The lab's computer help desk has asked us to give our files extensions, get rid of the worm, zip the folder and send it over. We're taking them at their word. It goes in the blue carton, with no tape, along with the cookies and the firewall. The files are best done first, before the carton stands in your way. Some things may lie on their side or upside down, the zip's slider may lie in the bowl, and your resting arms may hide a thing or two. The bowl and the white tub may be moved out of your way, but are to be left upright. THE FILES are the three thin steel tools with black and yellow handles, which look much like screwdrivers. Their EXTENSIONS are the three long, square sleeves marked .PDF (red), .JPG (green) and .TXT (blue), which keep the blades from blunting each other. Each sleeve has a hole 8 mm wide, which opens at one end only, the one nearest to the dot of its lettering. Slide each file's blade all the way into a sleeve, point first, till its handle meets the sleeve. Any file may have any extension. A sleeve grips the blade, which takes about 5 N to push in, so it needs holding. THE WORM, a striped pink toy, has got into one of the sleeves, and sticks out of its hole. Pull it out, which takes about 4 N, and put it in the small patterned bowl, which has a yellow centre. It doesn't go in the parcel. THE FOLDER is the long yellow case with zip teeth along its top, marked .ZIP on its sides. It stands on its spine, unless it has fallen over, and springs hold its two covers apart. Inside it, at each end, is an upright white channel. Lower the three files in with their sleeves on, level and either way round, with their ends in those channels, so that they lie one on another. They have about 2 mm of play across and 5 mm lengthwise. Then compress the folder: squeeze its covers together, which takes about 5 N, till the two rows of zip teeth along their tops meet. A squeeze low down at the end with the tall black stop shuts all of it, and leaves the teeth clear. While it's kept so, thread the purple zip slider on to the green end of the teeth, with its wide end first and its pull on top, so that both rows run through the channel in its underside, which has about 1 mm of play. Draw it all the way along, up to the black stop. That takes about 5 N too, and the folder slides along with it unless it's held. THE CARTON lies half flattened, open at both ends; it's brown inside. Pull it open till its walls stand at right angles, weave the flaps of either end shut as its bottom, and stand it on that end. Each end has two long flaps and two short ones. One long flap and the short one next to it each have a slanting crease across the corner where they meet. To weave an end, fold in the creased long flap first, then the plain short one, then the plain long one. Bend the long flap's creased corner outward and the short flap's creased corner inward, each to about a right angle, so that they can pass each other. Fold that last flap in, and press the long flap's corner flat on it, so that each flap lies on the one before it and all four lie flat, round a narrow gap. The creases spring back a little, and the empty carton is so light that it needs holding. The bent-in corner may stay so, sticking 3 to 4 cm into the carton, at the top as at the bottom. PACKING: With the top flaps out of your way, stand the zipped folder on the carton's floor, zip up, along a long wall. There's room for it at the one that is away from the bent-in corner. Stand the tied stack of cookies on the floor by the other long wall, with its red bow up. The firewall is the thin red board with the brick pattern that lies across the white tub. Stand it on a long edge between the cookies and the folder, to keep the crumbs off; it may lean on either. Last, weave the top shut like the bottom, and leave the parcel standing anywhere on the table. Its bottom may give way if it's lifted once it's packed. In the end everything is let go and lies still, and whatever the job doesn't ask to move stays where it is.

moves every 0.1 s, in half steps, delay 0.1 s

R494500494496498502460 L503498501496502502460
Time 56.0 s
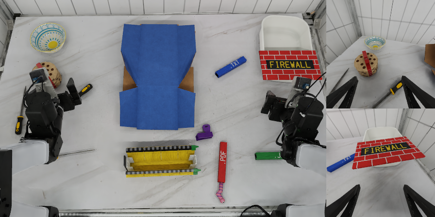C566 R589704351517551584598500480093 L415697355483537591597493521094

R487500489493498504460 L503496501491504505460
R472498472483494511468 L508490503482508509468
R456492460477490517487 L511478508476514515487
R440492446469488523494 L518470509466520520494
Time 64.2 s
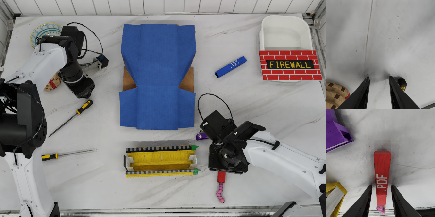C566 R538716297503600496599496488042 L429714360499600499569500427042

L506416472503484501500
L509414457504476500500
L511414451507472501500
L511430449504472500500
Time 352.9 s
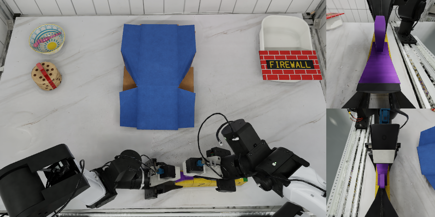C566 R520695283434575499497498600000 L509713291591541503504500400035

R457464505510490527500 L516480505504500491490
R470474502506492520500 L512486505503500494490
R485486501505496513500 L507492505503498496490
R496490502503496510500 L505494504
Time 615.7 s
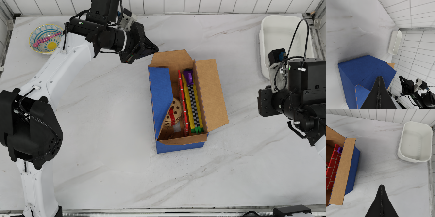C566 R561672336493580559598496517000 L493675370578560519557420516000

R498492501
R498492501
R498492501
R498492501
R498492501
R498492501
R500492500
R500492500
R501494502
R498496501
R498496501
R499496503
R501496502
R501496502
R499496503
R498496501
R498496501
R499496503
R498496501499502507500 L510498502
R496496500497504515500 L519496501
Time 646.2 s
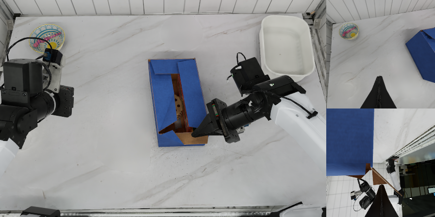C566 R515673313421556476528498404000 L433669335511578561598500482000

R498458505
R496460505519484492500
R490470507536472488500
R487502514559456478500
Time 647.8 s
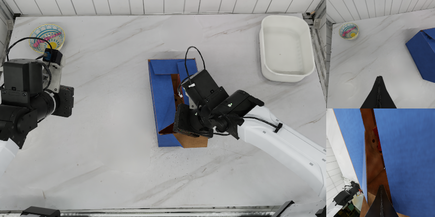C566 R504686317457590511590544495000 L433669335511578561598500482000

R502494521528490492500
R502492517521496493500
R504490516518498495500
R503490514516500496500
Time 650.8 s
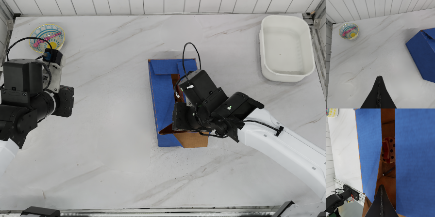C566 R504684321460589523592539507000 L433669335511578561598500482000

R481472508
R474468511
R463476511493500499500
R455486508493500499500
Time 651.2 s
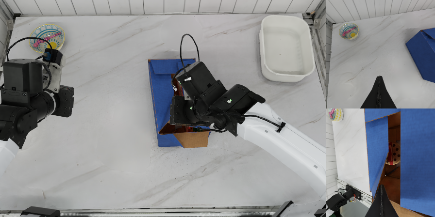C566 R501678323460589524592539508000 L433669335511578561598500482000

R458500506493500499500
R466510504493500499500
R478512501494502501500
R484512499494502501500
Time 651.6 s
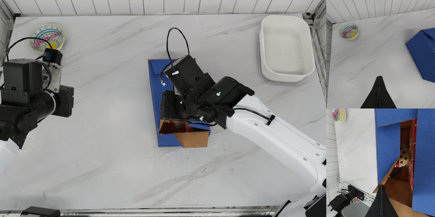C566 R496675325461589524592538508000 L433669335511578561598500482000

R494508497494502501500
R502506495494500501500
R513500491494500501500
R523494488494500501500
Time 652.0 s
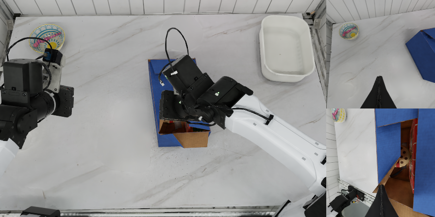C566 R496675325461589524592538508000 L433669335511578561598500482000

R528492485494500501500
R528494485494500501500
R522490486494500501500
R514484488491500500500
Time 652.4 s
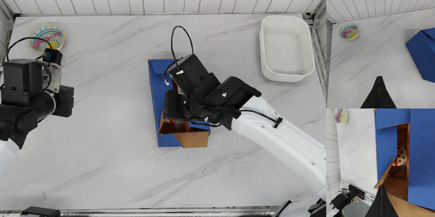C566 R498673324460588525592539508000 L433669335511578561598500482000

R512460485494494497500
R511430483497490495500
R516444471511468478500
R529478456521446457500
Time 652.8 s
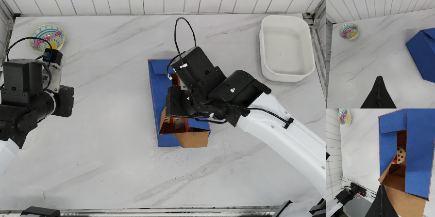C566 R499666323460588525592538509000 L433669335511578561598500482000

R538514439526430439500
R542516437532420431500
R544504443537416433500
R548498450537414433500
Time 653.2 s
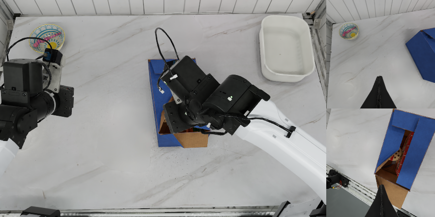C566 R503665314475593527588511546000 L433669335511578561598500482000

R549498451537414433500
R550504453535414429500
R550512453533414426500
R551514455532414424500
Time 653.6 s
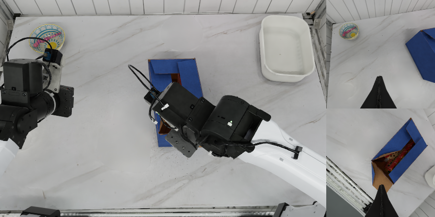C566 R509664305488592538557476578000 L433669335511578561598500482000

R549520460529420426500
R548524466528426429500
R537550480519452449500
R529576491510474468500
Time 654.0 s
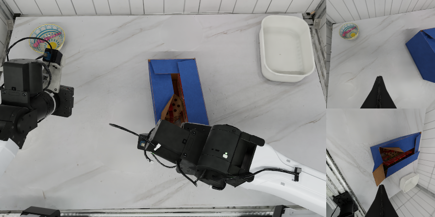C566 R516667298499587549509451587000 L433669335511578561598500482000

R520588503505490484500
R503584505503496494500
R494560506
R489542506
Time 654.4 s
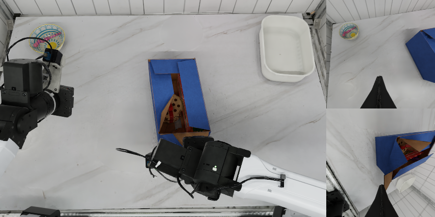C566 R520680297506586551496449586000 L433669335511578561598500482000

R491524505
R496516502
R500510500
R505510497
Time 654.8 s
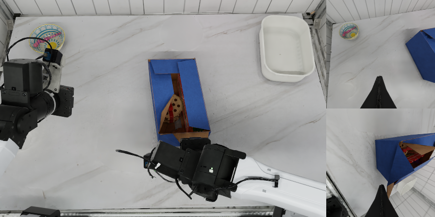C566 R519683298503585552497448585000 L433669335511578561598500482000

R507512496
R507512496
R507512496
R509512495
R509512495
R510512497
R509512495
R509512495
R509512495
R509512495
R509512495
R507508496
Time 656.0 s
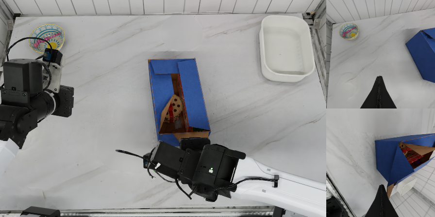C566 R519683298503585552497448585000 L433669335511578561598500482000

R504504498
hold
hold
hold
R504502498
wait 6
R504528495
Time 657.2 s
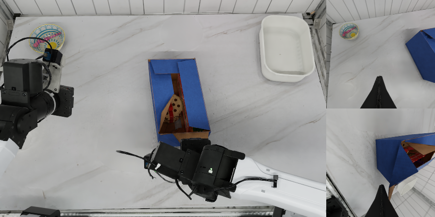C566 R519684298504585552497448585000 L433669335511578561598500482000

R505554493
R502546495
R492520502501500506500
R481486515504500512500
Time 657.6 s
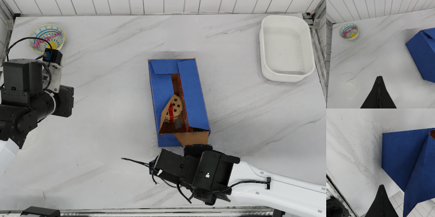C566 R522691296508586550495450586000 L433669335511578561598500482000

R484472517503500510500
R488456524504500507500
R487440532503500505500
R491436539
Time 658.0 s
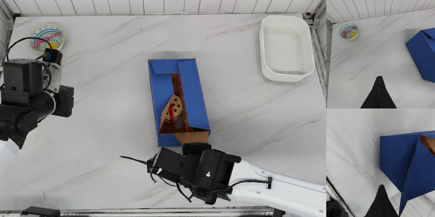C566 R520688297505586552496449586000 L433669335511578561598500482000

R497442538
R502456542
R499466546495496496500
R497478554495496496500
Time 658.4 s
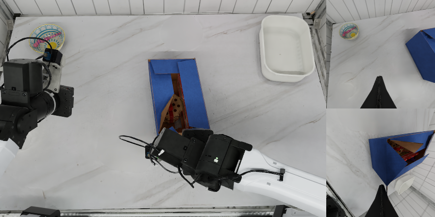C566 R520679303503584553499447585000 L433669335511578561598500482000

R494486557496494497500
R492500558496494497500
R489508560497494499500
R483518561499494503500
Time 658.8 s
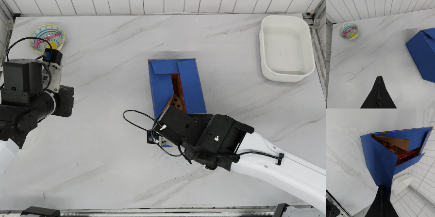C566 R521677310506585552498448585000 L433669335511578561598500482000

R480524560500494504500
R478534552501494506500
R479546545501496506500
R479552538501496506500
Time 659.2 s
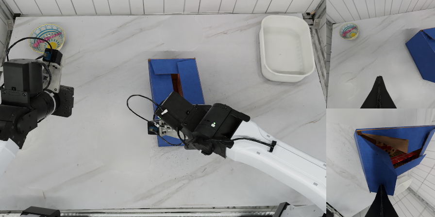C566 R521681317506586551496449586000 L433669335511578561598500482000

R480554531501496506500
R481538524501496506500
R481526519498498505500
R485504515 L511500499495500498500
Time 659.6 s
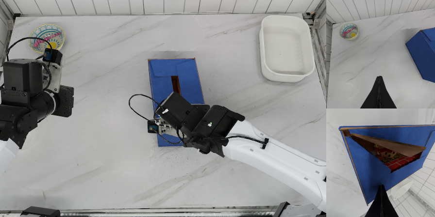C566 R521686320505585553497447585000 L433669335511578561598500482000

R489490510 L523500497490500494500
R489480510 L556498491479500486500
R491470509 L585502485469500480500
R494466506 L607504475458500477500
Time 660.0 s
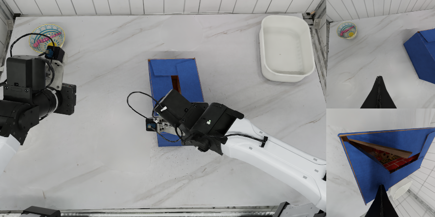C566 R520685320505585553497447585000 L435668335513579560598498482000

R497466504 L610510469452498473500
R499444498 L614510463447496472500
R499422494 L614512458445496473500
R518424500495512512500 L616512454444496471500
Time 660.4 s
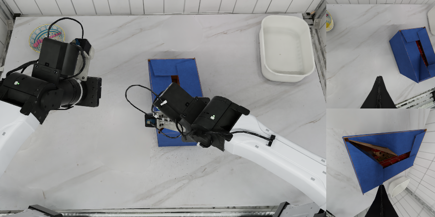C566 R519676321504585553497447585000 L455667334525587543597481482000

R540446504493528522500 L615512453442496472500
R570484508488548533500 L614510451442496472500
R585492519490562546500 L617508452442498472500
R594504523494570557500 L606506453446498474500
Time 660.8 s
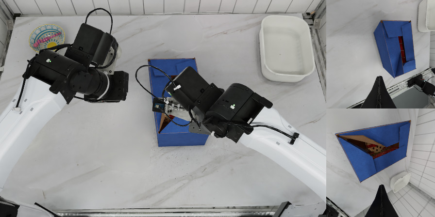C566 R526668322504586552516449584000 L474666331538590523593464488000

R587508528498574564500 L594506455449500477500
R580508537505576570500 L560496459458500484500
R575502544511576571500 L530486464468500490500
R567498546514570569500 L508512469475500495500
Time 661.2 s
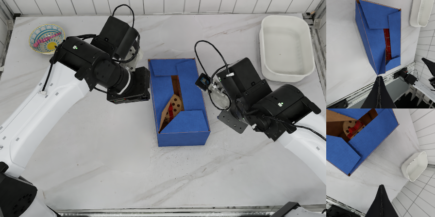C566 R543671324504587548560459569000 L487665328548588507588453495000

R562494549516566569500 L498544471480500497500
R550492548518556560500 L504578473481502499500
R545490546520548555500 L514588479486500499500
R530488540520538546500 L525560491495500496500
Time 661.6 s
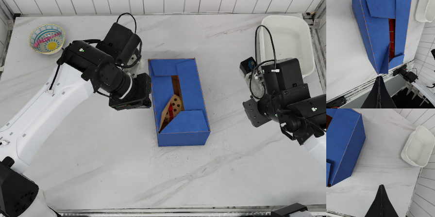C566 R556673329500586552590477538000 L487672325547588499588453499000

R525484539519530540500 L529538496499500494500
R512480535517520532500 L525518496502502495500
R508480532516514526500 L518512491
R498480526514506518500 L511510487
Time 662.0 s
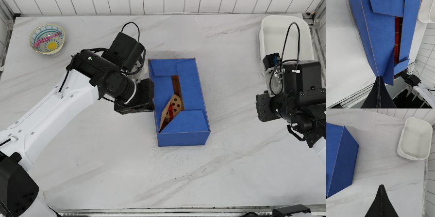C566 R561673332497583555598490520000 L489678326549587501587451500000

R496482522512502514500 L508510485493502499500
R494482519512500510500 L504510482491502500500
R496482518511500508500 L504512482491502500500
R496484518510500506500 L504512482491502500500
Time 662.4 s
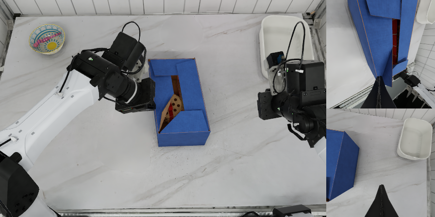C566 R561673333495582557598494517000 L490678327550587502587450499000

R496484518510498506500 L506512481491502500500
R496484518510498506500 L506512481491502500500
R496484518510498506500 L503512480491502500500
R496484518510498506500 L503512480491502500500
R496484518510498506500 L503512480492502502500
R496484518510498506500 L503512480492502502500
R497486515509498504500 L503512480491502500500
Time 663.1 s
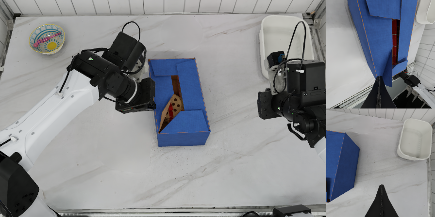C566 R561673334494581558598495517000 L490678327550587502587450499000

R498490510506498503500 L503512480491502500500
R498494505 L503512480492502502500
R499496503 L503512480492502502500
L503512480492502502500
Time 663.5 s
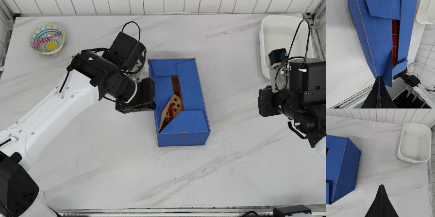C566 R561671336492580560598496517000 L490678327550587502587450499000

L503512480492502502500
L509510486491502500500
L511508494492502502500
L510506497494502501500
L508506498494502501500
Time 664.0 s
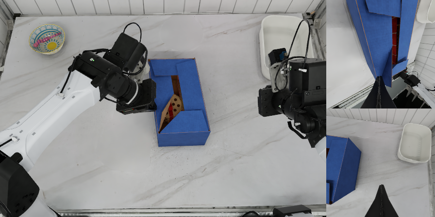C566 R561671336492579560598497517000 L490678326550587501587450499000

L517504493
L527500488
L543498484
L552498484
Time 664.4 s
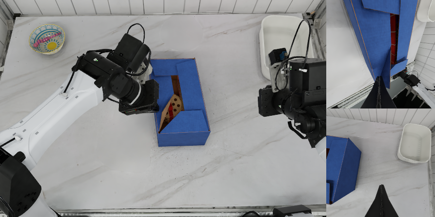C566 R561671336492579560598497517000 L492678325550587500587450499000

L552508486
L549520490
L538536498
L529552503
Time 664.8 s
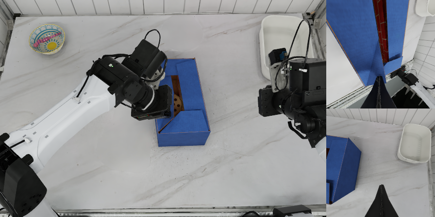C566 R561671336492579560598497518000 L501678321550586497586450498000

L516560505
L510562506497496504500
L506546506
L504536507
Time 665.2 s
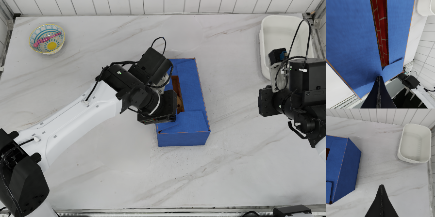C566 R561671336492579560598497518000 L503683321552586498586448499000

L500532504498498505500
L498532501497498508500
L497532499496500509500
L496532497496500509500
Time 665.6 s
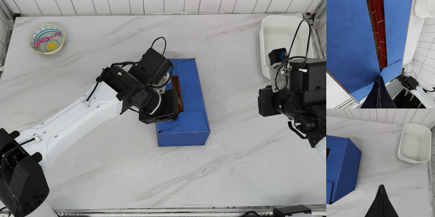C566 R561671336492579560598497518000 L504683322553585499585447499000

L495510498496500509500
L494490497496500509500
L494476497496500509500
L496466497497500506500
L494466497497500506500
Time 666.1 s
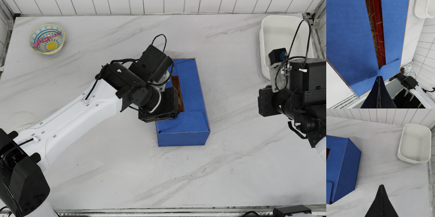C566 R561671336492579560598497518000 L504681322552586499586448500000

L491470496495500507500
L488460495495500507500
L486450496495500507500
L484448495495500507500
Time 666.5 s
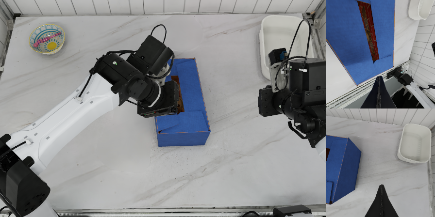C566 R561671336492579560598497518000 L504674322552585500585448499000

L483452493495500507500
L484472491493502508500
L485490492491502509500
L486506496491502509500
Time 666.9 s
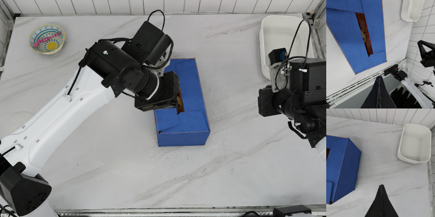C566 R561671336492579560598497518000 L503662321553585501585447499000

L490512498493502508500
L491512500495502507500
L495508503
L496506505
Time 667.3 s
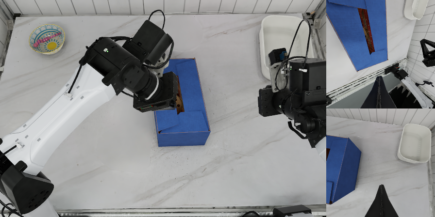C566 R561671336492579560598497518000 L503662320551586498586449500000

L497508506
L497508506
L497508506
L497508506
L497506506
L497506506
L497508506
L497508506
L497508506
R500500500500500500530 L487514518497492504536
R500500500500500500530 L477518530495482503536
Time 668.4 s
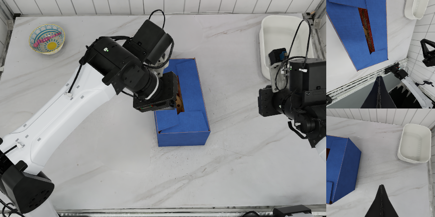C566 R561671336492579560598497518000 L502662320551586498586449500000

R485506485494490497519 L454532563488458502522
R469512471490480494500 L432544590481436503500
R448522448484468491500 L419548608479420502500
R432528432478458489500 L416548615478414501500
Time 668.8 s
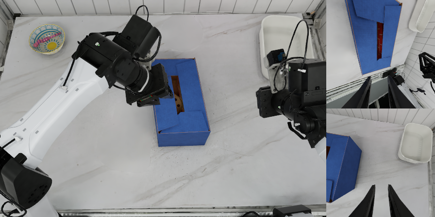C566 R559672334491580559598495521029 L496665328550586503584450521035

R428534420476452488500 L424558617476410501500
R431540417472450485500 L427566618473408501500
R432544414471450484500 L443576618479430502500
R432544414471450484500 L452574618486454503500
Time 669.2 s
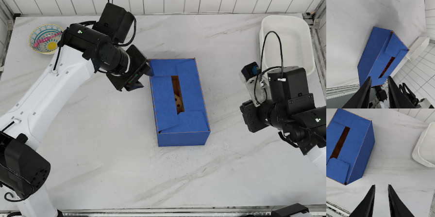C566 R548675324483585549589493544029 L486672345547587514566455560035

R435544415469452485500 L469566616495474503500
R437546416468452483500 L478560609501488502500
R442552429471456484500 L487550586501494502500
R445552443474460484500 L493544572
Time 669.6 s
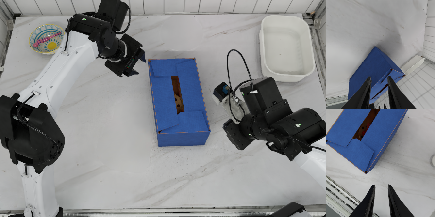C566 R538680312478591534575493566029 L482682362544588517556458571035

R456560476481474490500 L507540548
R461568498487486493500 L520540530
R472560510492492497500 L527536513
R475546513497494499500 L530530509
